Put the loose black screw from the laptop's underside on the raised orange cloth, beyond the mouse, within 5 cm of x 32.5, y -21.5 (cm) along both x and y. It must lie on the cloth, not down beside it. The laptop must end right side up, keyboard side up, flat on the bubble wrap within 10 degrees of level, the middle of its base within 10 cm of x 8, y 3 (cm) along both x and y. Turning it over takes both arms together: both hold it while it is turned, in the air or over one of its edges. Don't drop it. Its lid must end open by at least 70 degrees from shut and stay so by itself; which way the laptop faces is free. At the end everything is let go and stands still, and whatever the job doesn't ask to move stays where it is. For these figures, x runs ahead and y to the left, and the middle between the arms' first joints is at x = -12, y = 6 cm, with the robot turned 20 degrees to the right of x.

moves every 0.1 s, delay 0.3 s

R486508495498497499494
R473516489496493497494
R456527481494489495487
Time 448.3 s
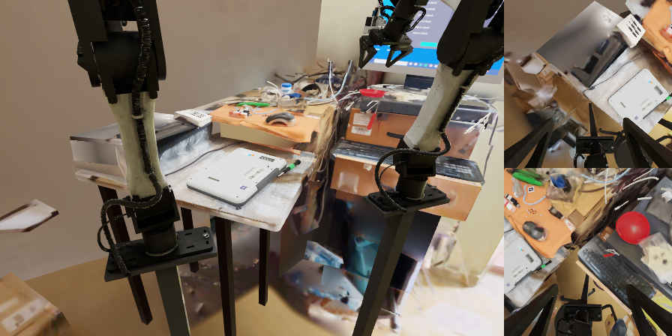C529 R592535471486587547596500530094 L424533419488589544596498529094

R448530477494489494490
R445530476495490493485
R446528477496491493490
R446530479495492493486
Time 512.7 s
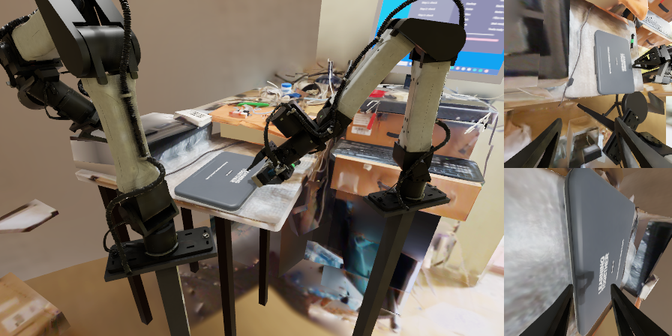C529 R499599417428567516438427528052 L419567409553577536583463457072

R478486514
R475482515500501503500
R472478517500502505500
R469474518501502507500
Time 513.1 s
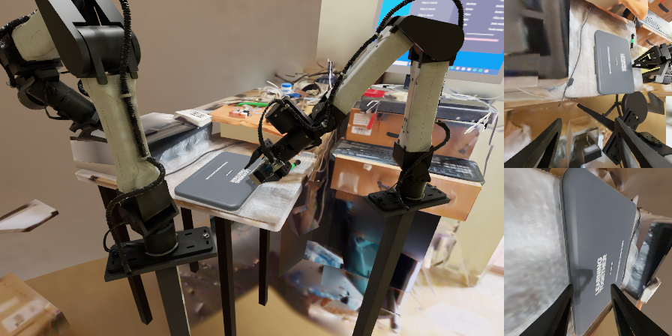C529 R498598418431571514434430528052 L419567409553577536583463457072

R468470518501502509500
R467466519502503511500
R466462519502503512500
R466458519503503513500
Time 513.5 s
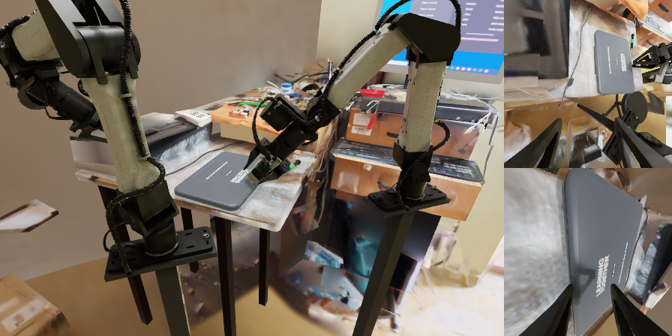C529 R498599418436576512429436529052 L419567409553577536583463457072

R466456519503503514500
R473461516503503512500
R486475511502503507500
R492480510501503505500
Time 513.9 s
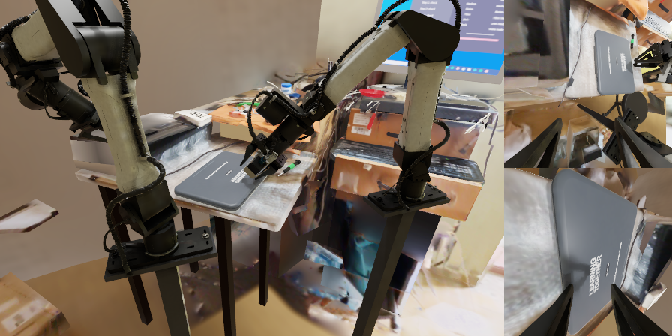C529 R494594419434575512430434529052 L419567409553577536583463457072

R498481507501503504500
R504482504501503504500
R513488499501502503500
R523498495
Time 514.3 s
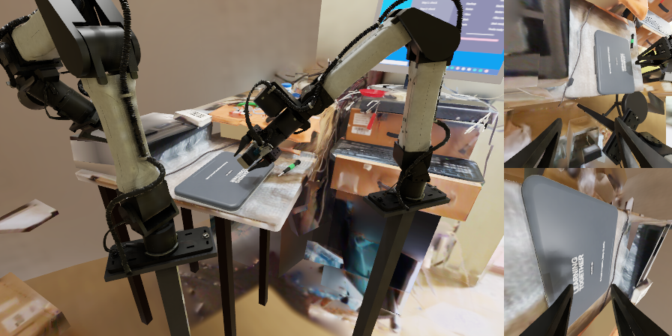C529 R491589420431571513434431528052 L419567409553577536583463457072

R529511492
R526515490
R514509494499503502500
R504508499499504504500
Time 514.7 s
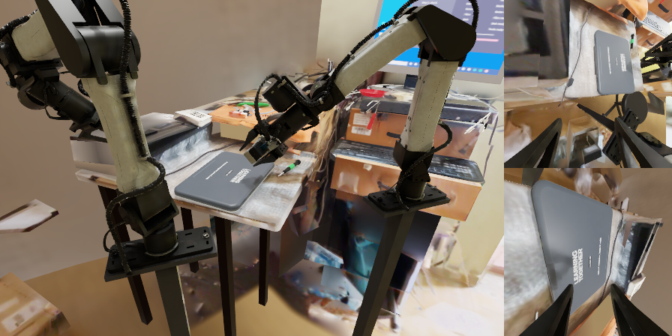C529 R497586419429569514435429528052 L419567409553577536583463457072

R497508501499504506500
R497511501499504506500
R495512501499503505500
R492511503499503504500
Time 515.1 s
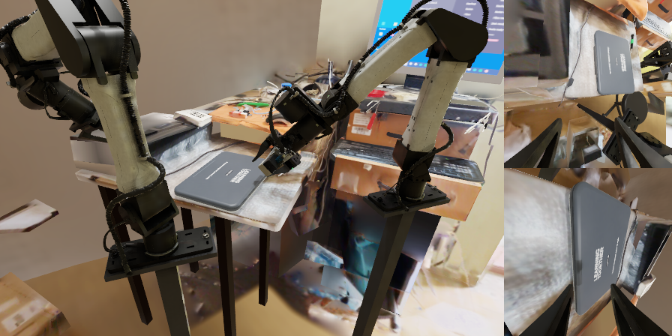C529 R504592416432572514433431527052 L419567409553577536583463457072

R490511504499503503500
R492512504499503502500
R494510503499503502500
R495511504499503501500
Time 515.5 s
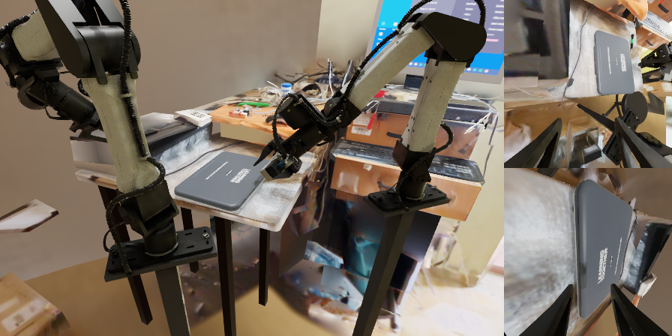C529 R505595416430570514435429527052 L419567409553577536583463457072

R494512504499503501500
R494513504499503501500
R495511504499503501500
R496508504499503501500
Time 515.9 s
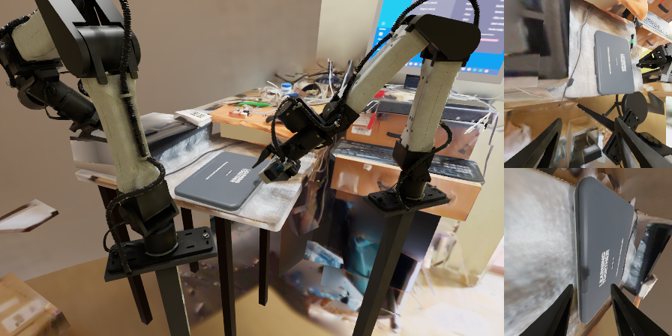C529 R504597416429569514436428527052 L419567409553577536583463457072

R496506504499503501500
R496506504499503501500
R497507504499503500500
R498507504499503500500
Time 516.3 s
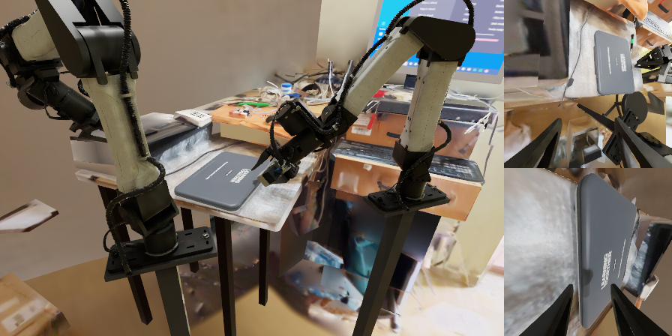C529 R503598416429569514436428527052 L419567409553577536583463457072

R498505504499503500500
R498501503
R498500502
hold
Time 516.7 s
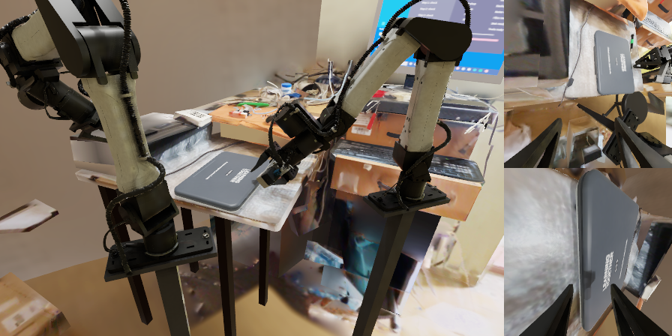C529 R502600416429569515436428528052 L419567409553577536583463457072

hold
hold
hold
hold
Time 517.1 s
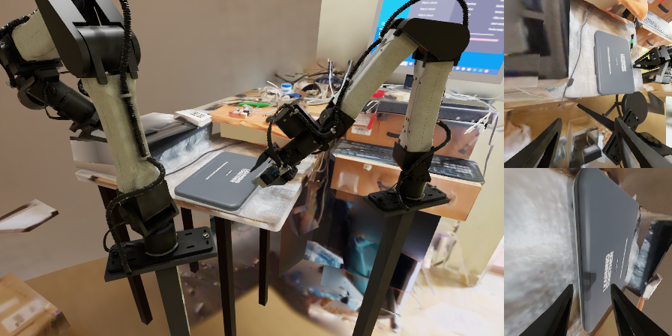C529 R502600417429569516437428529052 L419567409553577536583463457072

R497501502
R493503503
R490502504
R486497505
R482488507500500503500
R483486508
R484484508
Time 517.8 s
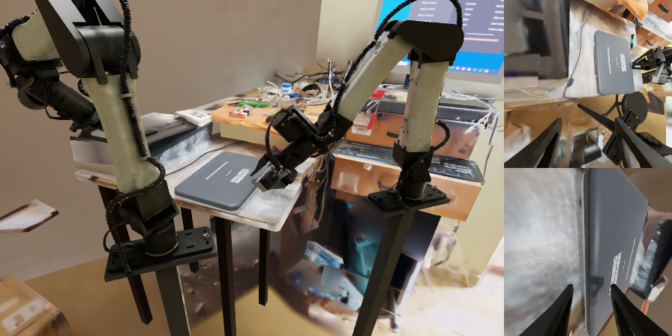C529 R502603417431570515435430529052 L419567409553577536583463457072

R485484507
R485484507
R483481509
R483480508501499504500
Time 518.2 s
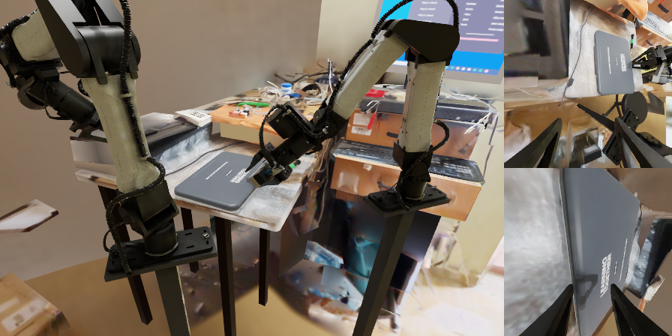C529 R499601418430570516436429530052 L419567409553577536583463457072

R483480508501499505500
R483480507502499506500
R483480507502499506500
R483480507502499507500
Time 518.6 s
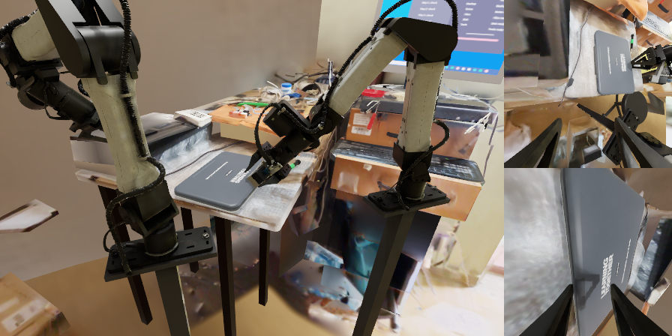C529 R498601418433573515433432531052 L419567409553577536583463457072

R483480507502499507500
R484480507502499507500
R484480507503500508500
R484481506503500508500
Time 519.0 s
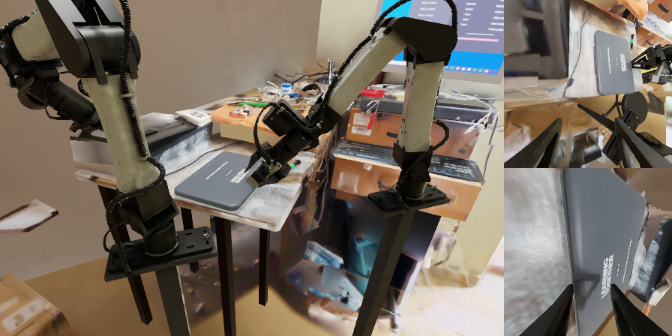C529 R498601418434574514432433531052 L419567409553577536583463457072

R484481507503501509500
R484480507503501509500
R481477508503501509500
R477473510503501509500
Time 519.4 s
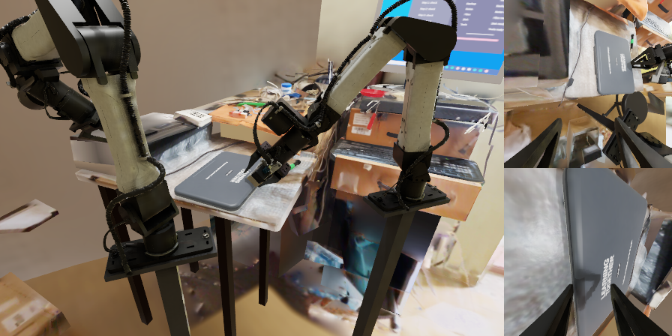C529 R498601418435575513431434531052 L419567409553577536583463457072

R474469512503501509500
R471465513503501510500
R469461514503502512500
R467458514504502513500
R467457513504502514500
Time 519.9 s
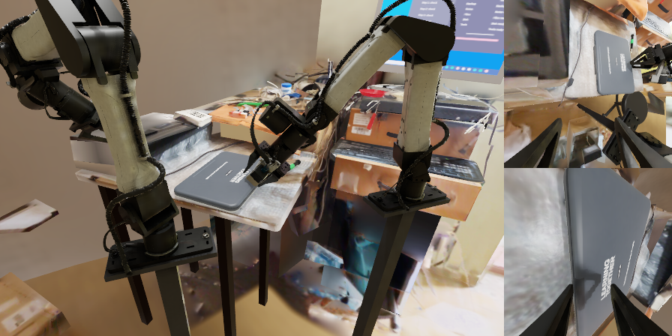C529 R498601419437577512429437531052 L419567409553577536583463457072

R468457512504501514500
R470459511504501515500
R472460509504501515500
R473461508504501515500
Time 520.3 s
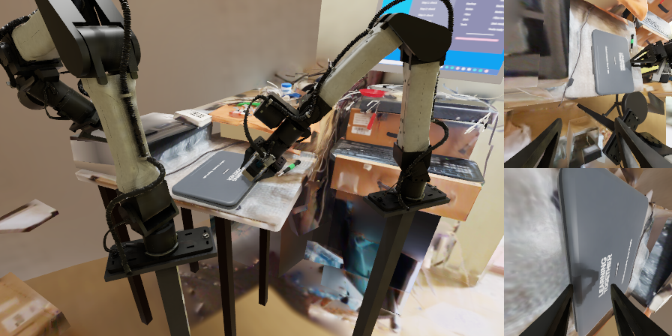C529 R496599420439578512427439531052 L419567409553577536583463457072

R474461508504501515500
R474461508504501515500
R474462508504501515500
R474462508504501516500
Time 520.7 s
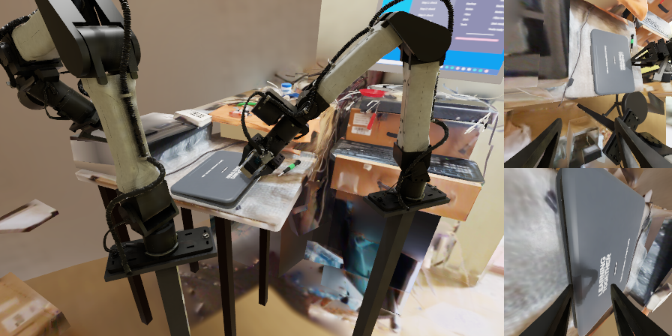C529 R495597421439579512427439531052 L419567409553577536583463457072

R474463508504501516500
R474463508504501516500
R474463508504501516500
R474463508504501516500
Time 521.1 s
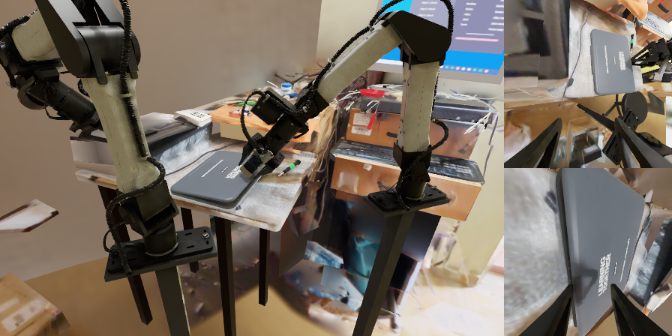C529 R495597421440579512427440531052 L419567409553577536583463457072

R474463508504501516500
R475462507504501516500
R476460507504501516500
R480463505504501516500
R484465503504501516500
R488471501504501516500
R493476499504501516500
R498482497504501516500
R502487495504501514500
R503488494503501511500
R505492494503502508500
R508495494502502506500
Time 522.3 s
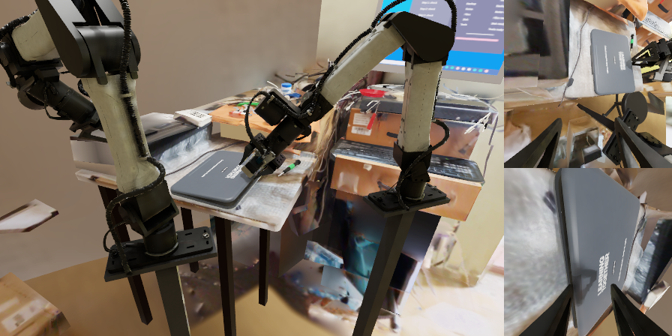C529 R495597421435575512430435531052 L419567409553577536583463457072

R509497493502502505500
R510499493501501504500
R512502492500501503500
R513504491
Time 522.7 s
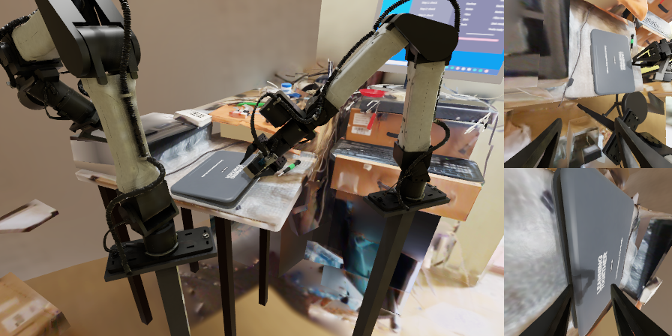C529 R495596421432571515434431529052 L419567409553577536583463457072

R514505491
R514506491
R515507490
R515507491
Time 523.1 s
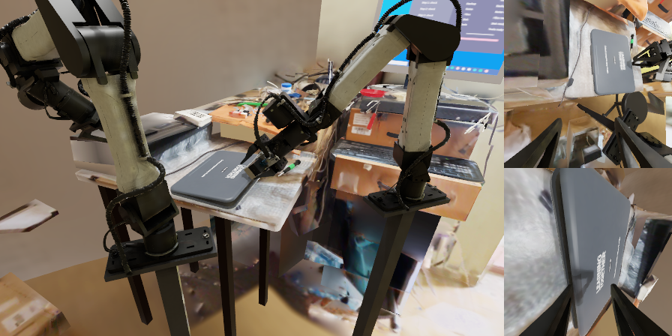C529 R495596421429569516437428529052 L419567409553577536583463457072

R514507491
R514507490
R514507491
R514507491
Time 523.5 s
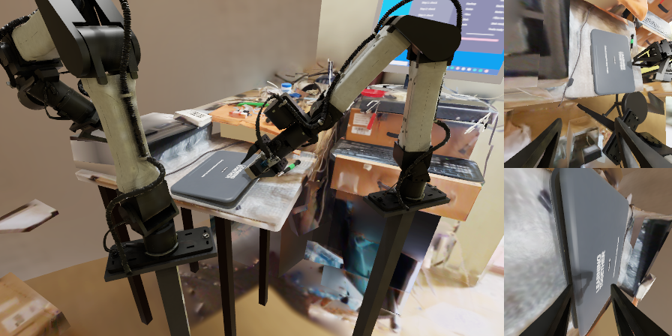C529 R495596421428568516438427528052 L419567409553577536583463457072

R514508491498500497500
R513511492498500496500
R510512495498500495500
R507510498499500496500
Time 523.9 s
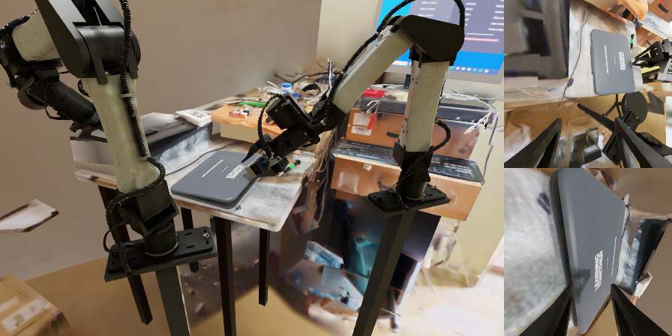C529 R496595420426566517440425529052 L419567409553577536583463457072

R505507499499500497500
R505507499500500497500
R505506499500500497500
R504505499500500497500
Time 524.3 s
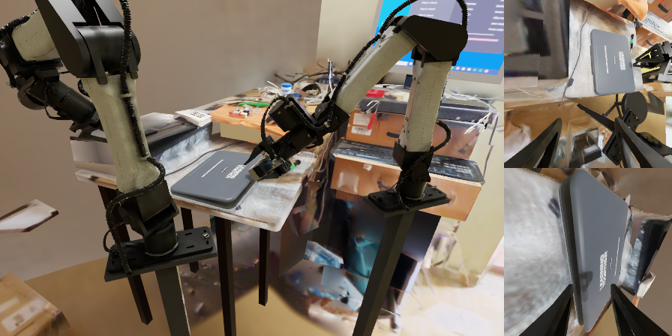C529 R498596419427566516439426530052 L419567409553577536583463457072

R503504500
R501503500
hold
hold
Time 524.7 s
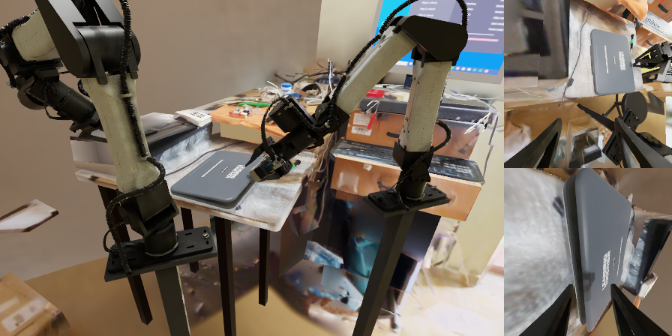C529 R499597419428568516438427530052 L419567409553577536583463457072

hold
R496501502500498500500
R492502503500496500500
R489503505500496500500
R485503505500496500500
R482499506500497501500
R480495507500497503500
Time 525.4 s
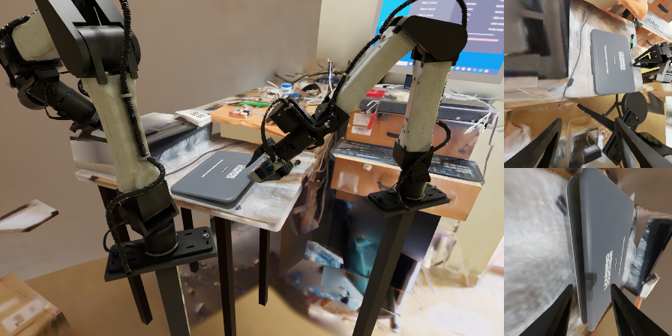C529 R499598419429569516437428530052 L419567409553577536582463457072

R481494507500497503500
R483494508500498502500
R482491508500498502500
R481488508500498502500
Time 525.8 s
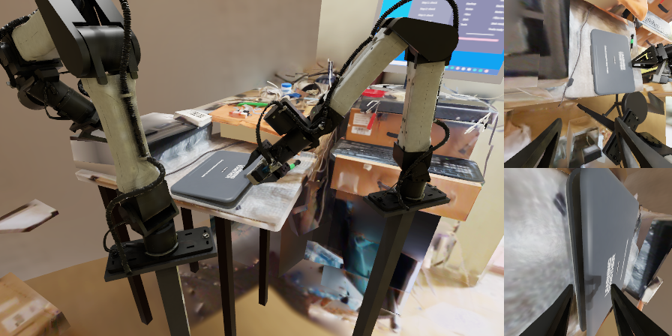C529 R497600419430570515435429529052 L419567409553577536582463457072

R483488508
R485488508
R483482509
R480476510500498503500
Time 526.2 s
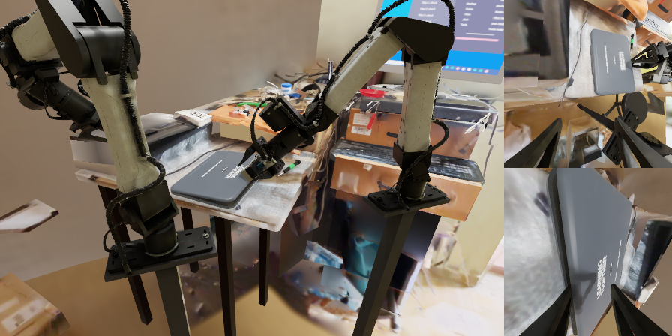C529 R494598420429569516437428529052 L419567409553577536582463457072

R478469510501498505500
R476463511501498507500
R475457512502499509500
R473451513502499510500
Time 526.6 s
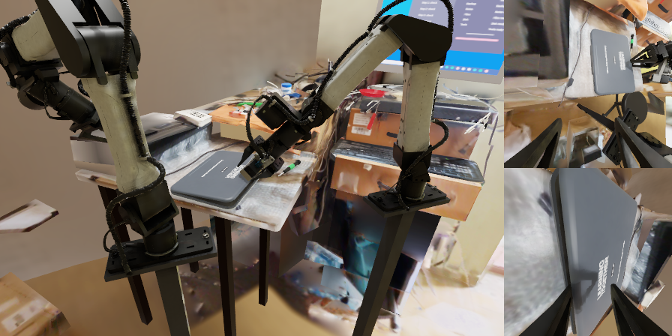C529 R493598420434574514432433529052 L419567409553577536582463457072

R471447513503499512500
R470443514503499513500
R468437515503499514500
R466430516504499516500
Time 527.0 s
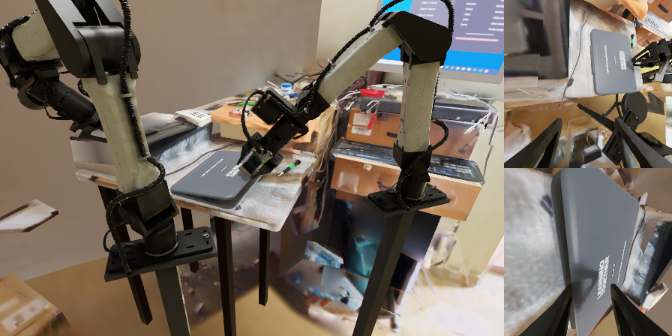C529 R493596421438577512428437530052 L419567409553577536582463457072

R467435516504499517500
R462430518504499518500
R463434517505500519500
R464438517505500520500
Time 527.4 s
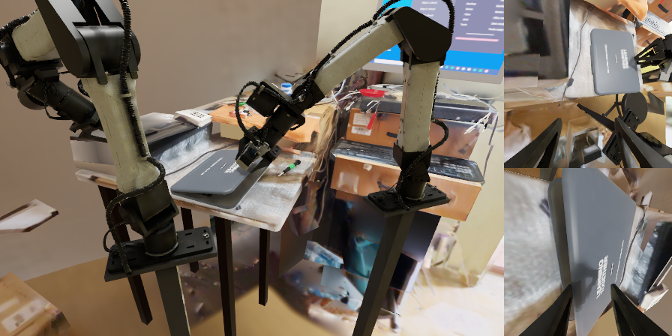C529 R492592421442580511425441531052 L419567409553577536582463457072

R461434518505500521500
R461436518505499521500
R462438518505500521500
R457435520505500521500
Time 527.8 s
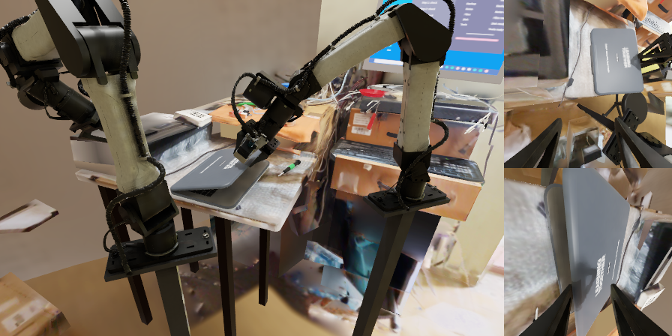C529 R491588421443581510424443531052 L419567409553577536582463457072

R458438520505500521500
R459441519505500521500
R456443520505499520500
R450439523505499520500
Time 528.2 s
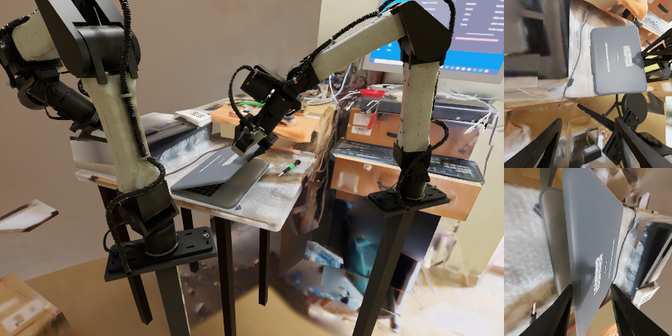C529 R490583422443581510424443531052 L419567409553577536582463457072

R451441523505499520500
R455447521506499521500
R452450522505499520500
R447450525505499518500
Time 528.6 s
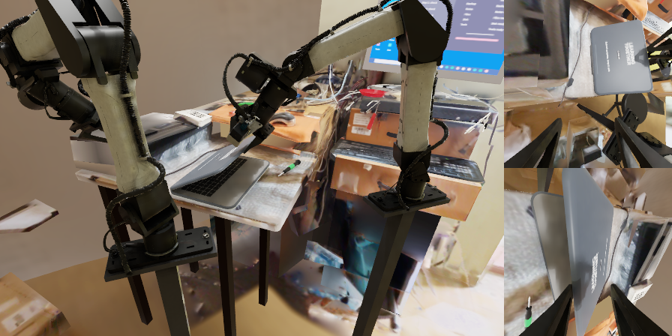C529 R487577423443581510424443531052 L419567409553577536582463457072

R448451524505499519500
R446451526505499519500
R448458525504499516500
R443459527504499515500
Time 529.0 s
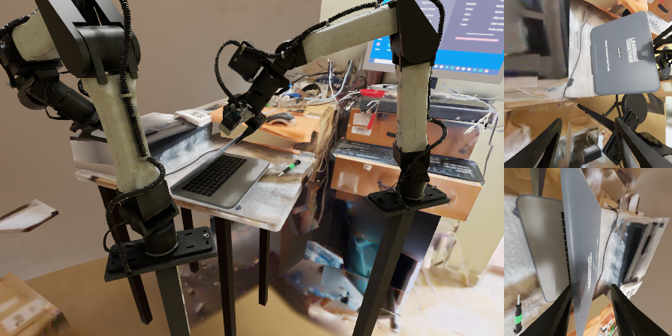C529 R481570426441580511426441531052 L419567409553577536582463457072

R441464528504499514500
R445471527503498512500
R448478526502498510500
R451483525502498508500
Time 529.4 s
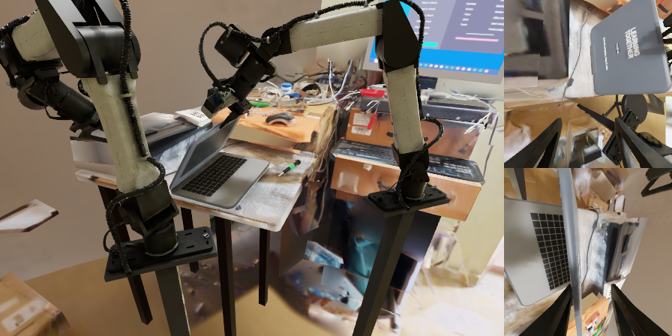C529 R470562430436576513430435530052 L419567409553577536582463457072

R456488523501498507500
R462491521501497506500
R474494516501497505500
R482495512501497504500
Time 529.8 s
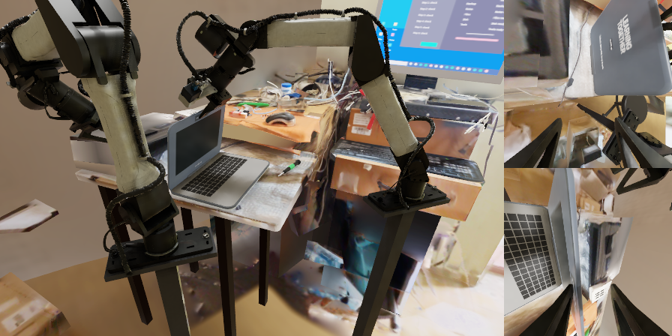C529 R456557436432572515433432530052 L419567409553577536582463457072

R494493507501497504500
R500491504501497504500
R509483500501498505500
R518469496501498506500
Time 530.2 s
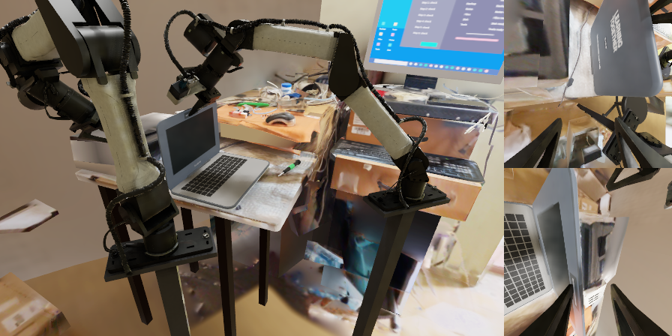C529 R450556439432572515434431529052 L419567409553577536582463457072

R519448495501498508500
R516433494502498511500
R512441496502498509500
R511454497501498506500
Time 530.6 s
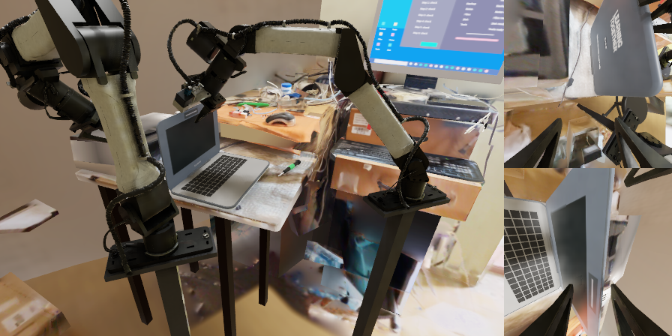C529 R454561438436576514430436530052 L419567409553577536582463457072

R508468499500498504500
R506478500
R504483500
R503484500500498503500
